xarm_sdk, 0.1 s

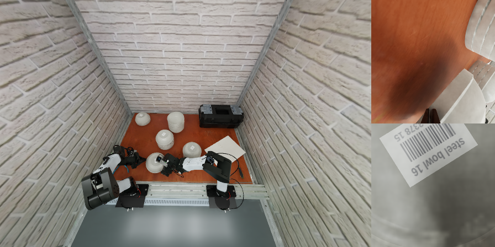R 160 108 33, 21 62 -75, 96 -29 3, 93. L 193 261 64, 33 -66 -68, 58 -43 69, 1. Camera -112 -50 877, 64 0 -77, 1 -100 1
right.set_servo_cartesian([159.6, 107.9, 32.8, 178.0, -41.1, 74.5])
right.set_gripper_position(850)
left.set_servo_cartesian([192.6, 260.5, 63.7, 134.3, 14.1, 39.7])
left.set_gripper_position(10)

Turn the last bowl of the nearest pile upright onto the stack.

right.set_servo_cartesian([163.8, 120.2, 61.6, 177.5, -44.3, 75.0])
left.set_servo_cartesian([169.0, 241.6, 70.4, 133.4, 22.4, 39.2])
left.set_gripper_position(221)
